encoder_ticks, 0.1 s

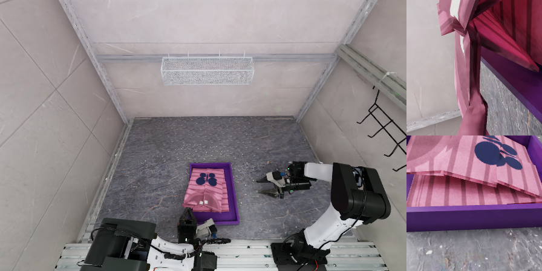R joints -11 104 47 -54 -69 -113, 243 -192 79, 5 94 -33, 100 -5 1, 47. L joints -96 95 31 -49 -73 -13, 144 129 88, 97 1 -26, -26 16 -95, 9. Camera -51 68 801, 64 0 -77, -1 -100 0
1924,3231,2579,1432,1268,761,47,958,3131,2406,1494,1215,1904,9

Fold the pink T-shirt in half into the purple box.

1924,3231,2579,1432,1268,761,48,954,3156,2438,1524,1267,1890,5
